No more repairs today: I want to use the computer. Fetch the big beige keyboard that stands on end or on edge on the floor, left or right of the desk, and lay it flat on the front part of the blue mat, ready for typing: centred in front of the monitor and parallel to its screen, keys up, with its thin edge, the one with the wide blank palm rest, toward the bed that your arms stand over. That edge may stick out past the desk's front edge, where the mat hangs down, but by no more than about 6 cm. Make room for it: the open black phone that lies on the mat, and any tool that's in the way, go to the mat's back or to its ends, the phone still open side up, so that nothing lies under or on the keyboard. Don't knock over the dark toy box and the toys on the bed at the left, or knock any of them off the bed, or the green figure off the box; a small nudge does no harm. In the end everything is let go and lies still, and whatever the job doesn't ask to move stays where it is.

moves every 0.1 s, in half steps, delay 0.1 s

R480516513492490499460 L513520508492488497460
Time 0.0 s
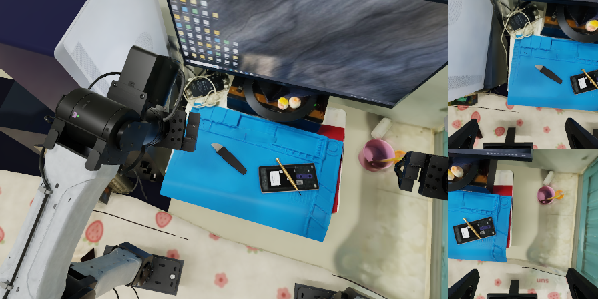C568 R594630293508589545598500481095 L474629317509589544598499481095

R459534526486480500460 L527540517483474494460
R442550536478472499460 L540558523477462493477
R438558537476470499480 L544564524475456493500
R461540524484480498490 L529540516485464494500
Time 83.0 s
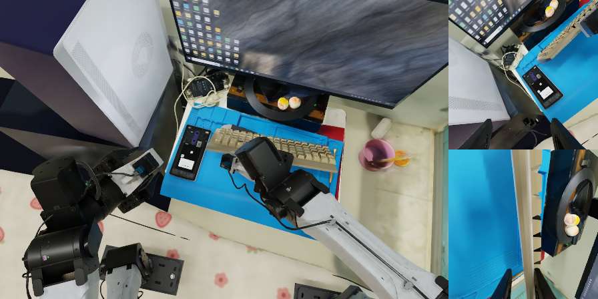C568 R529670311513576563521435574025 L461644304541555573559545433064

R492542485533500489490
R492542485533498491490
R492542485533498491490
R492542487533498491490
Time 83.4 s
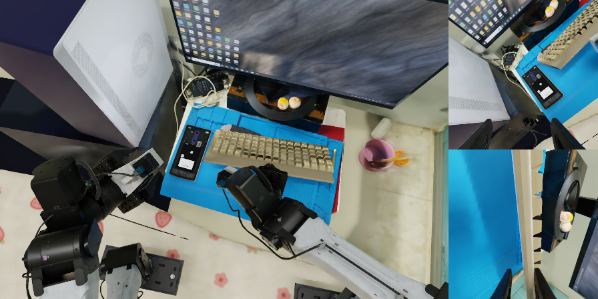C568 R528675307517564575516423562025 L461644304541555573559545433064

R490540487533498491490
R490540487533496491490
R492540489533496491490
R492540489533496491490
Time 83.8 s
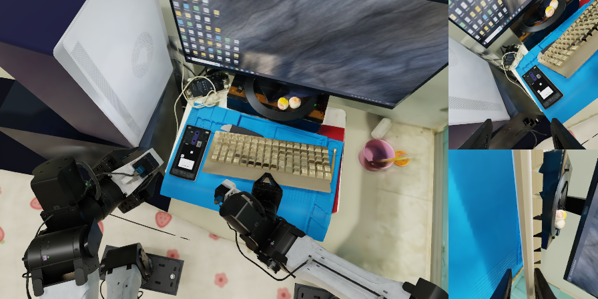C568 R527680303520549585511413548025 L461644304541555573559545433064

R492540489531494492490
R493536493529494492490
R495532495525494492490
R496526499521494493490
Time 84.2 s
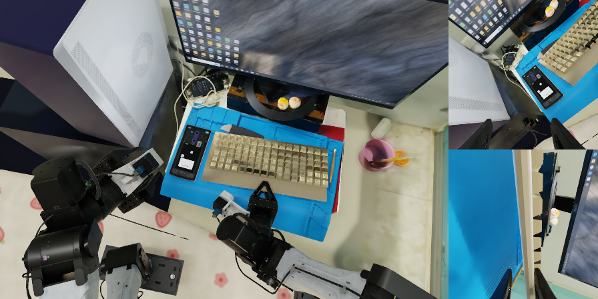C568 R527685300521533592507406533025 L461644304541555573559545433064

R498518500514494496490
R498516500509494495490
R498516500509494495490
R500518498511494494490
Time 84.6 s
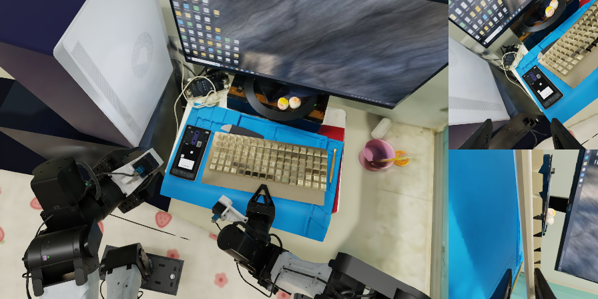C568 R526688300522526594505403525025 L461644304541555573559545433064

R500518498513494494490
R500514498509492495490
R500508500506492497490
R500502502502492498490
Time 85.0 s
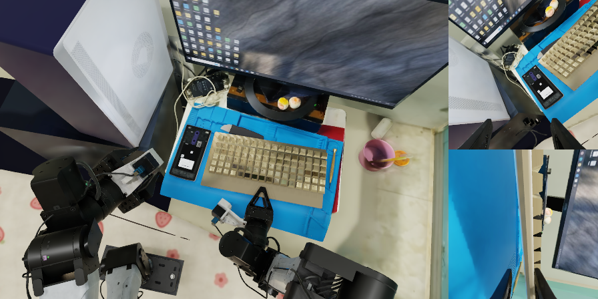C568 R526690299522519596503402519025 L461644304541555573559545433064

R502502502500494498490
R502500502498494498490
R502502502498494498490
R502502502498494498490
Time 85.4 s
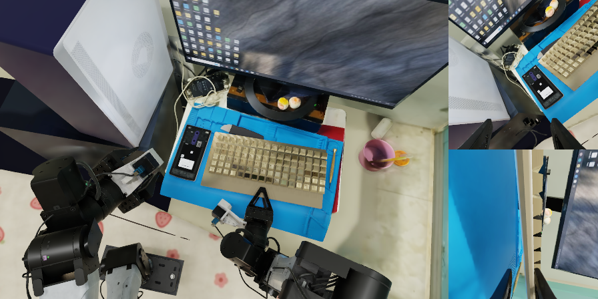C568 R526690299521519596503402519025 L461644304541555573559545433064

R502502502498494498490
R502502502498494498490
R502502502498494498490
R502500502498494498490
R500502502
hold
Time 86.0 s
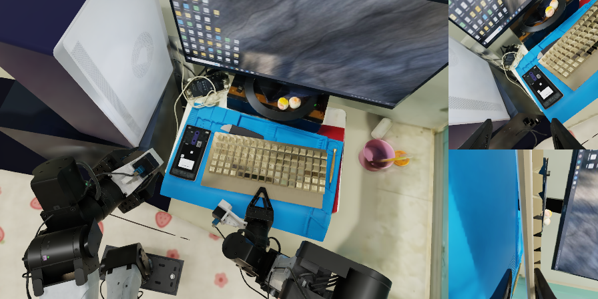C568 R526690299520519596502402519025 L461644304541555573559545433064

hold
hold
R500504502498498498540
R502508502498498498540
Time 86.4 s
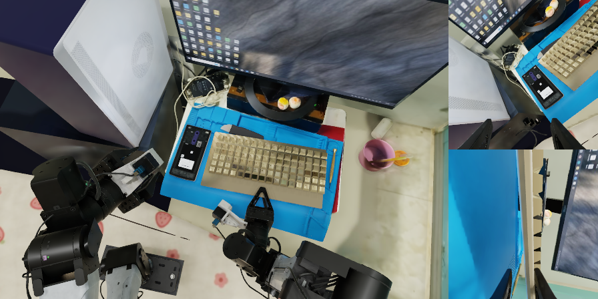C568 R526690299520519596502402519033 L461644304541555573559545433064

R502510502498498500540
R502512500500500502532
R502516498500500502526
R501516496500500502512
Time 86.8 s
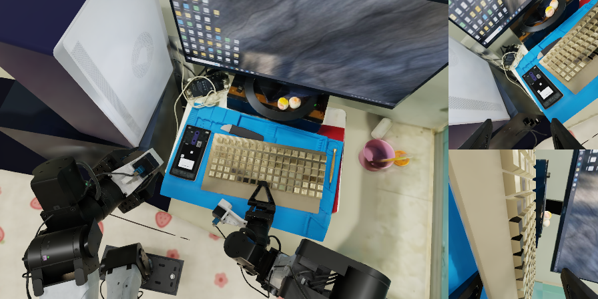C568 R526688300520517597503401517093 L461644304541555573559545433064

R501530494494498497500
R501532494491496495500
R501534494491496495500
R501534494491496495500
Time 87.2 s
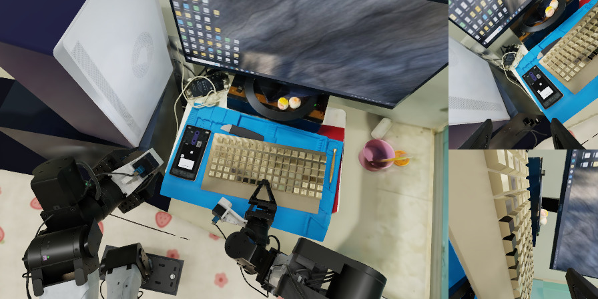C568 R526688300520516597504401515094 L461644304541555573559545433064

R501532494491496495500
R501534494491496495500
R501534494491496495500
R501534494489496495500
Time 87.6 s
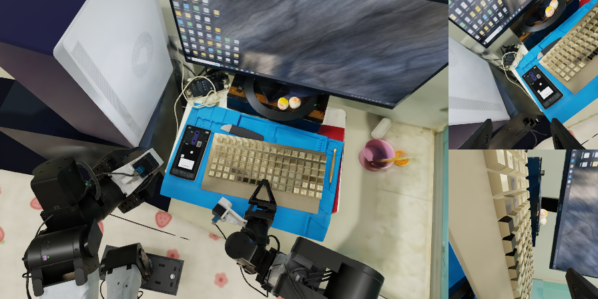C568 R526688300521515597504401515094 L461644304541555573559545433064

R501534492489496495500
R501534492489496495500
R501534492489496495500
R501534494489496495500
R501534492489496495500
R501534492489496495500
R501534492489496495500
R499532478489492495500
R497530462489488495500
R497526448489484493500
R495524436489480493500
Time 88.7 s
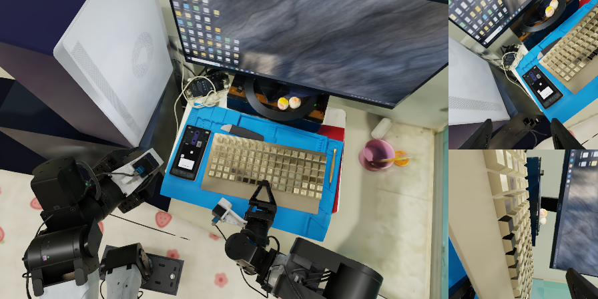C568 R526688298519515597504401515094 L461644304541555573559545433064

R495520434491476491500
R496514442493478493500
R497506452495482497500
R500502470496488499500
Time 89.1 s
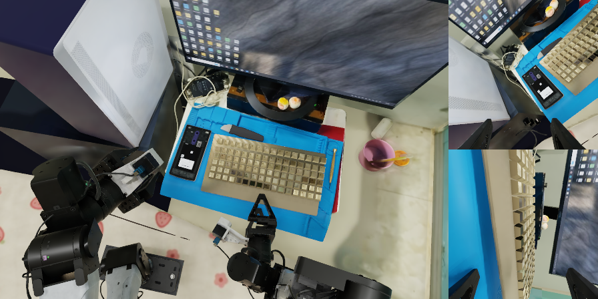C568 R524689290507518598499402518094 L461644304541555573559545433064

R501506476496488499500
R501512476495488497500
R496514472495486497500
R490508473498484498500
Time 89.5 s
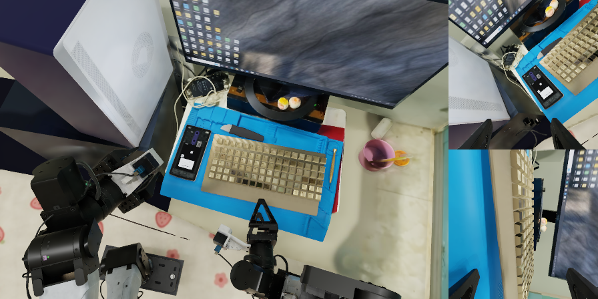C568 R523689287503518598498402518094 L461644304541555573559545433064

R490506475498484500500
R492506475498484498500
R493508481498486498500
R496508484498490498500
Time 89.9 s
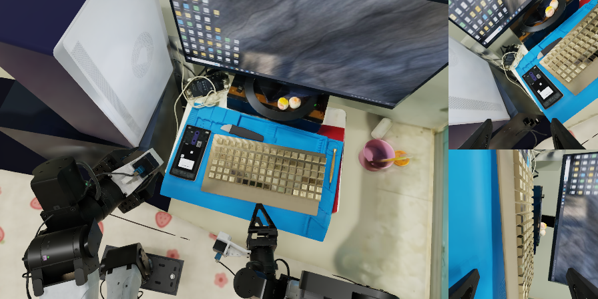C568 R522689284497518598498402518094 L461644304541555573559545433064

R498508488498494498500
R501512490495494497500
R503512490495494495500
R503512490495494495500
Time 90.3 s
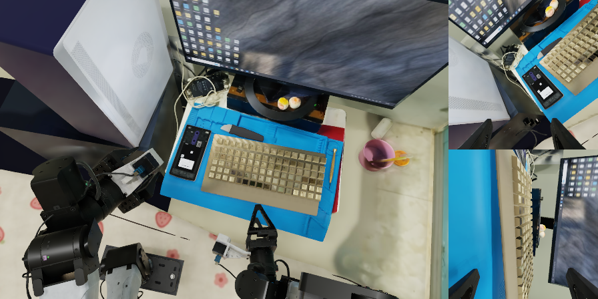C568 R521688284496517598499402517094 L461644304541555573559545433064

R505512489495496495500
R505512489497496494500
R505512491497496494500
R505512491497496494500
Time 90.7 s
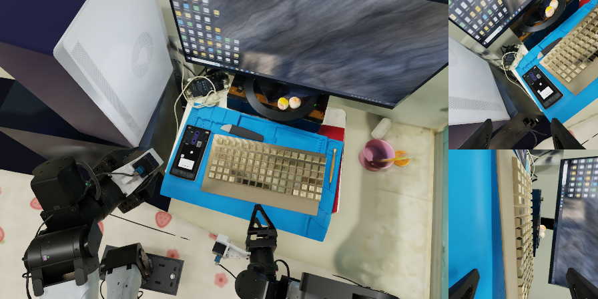C568 R521688284495517598499402517094 L461644304541555573559545433064

R505514491495496495500
R505514489495496495500
R505514491495496495500
R505514491495496495500
